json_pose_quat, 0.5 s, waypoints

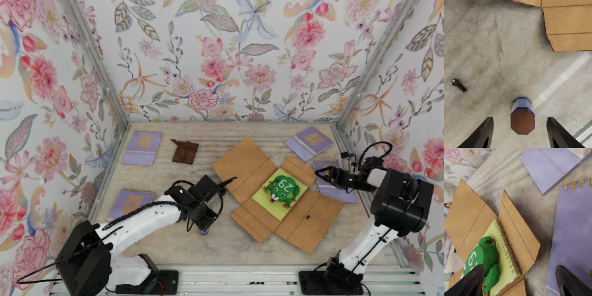R 389 -366 66, 56 63 -54, 13 -71 -69, 75. L 196 115 94, 24 -21 -95, -72 -70 -2, 56. Camera -136 65 878, 64 -1 -77, 0 -100 1
{"right": {"position": [0.389, -0.366, 0.066], "rotation": [0.379, -0.875, 0.052, -0.295], "gripper": 0.075}, "left": {"position": [0.196, 0.115, 0.094], "rotation": [0.051, 0.909, -0.385, 0.152], "gripper": 0.056}}

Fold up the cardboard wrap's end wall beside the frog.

{"right": {"position": [0.391, -0.367, 0.064], "rotation": [0.380, -0.874, 0.052, -0.297]}, "left": {"position": [0.179, 0.126, 0.087], "rotation": [0.047, 0.912, -0.390, 0.117], "gripper": 0.057}}
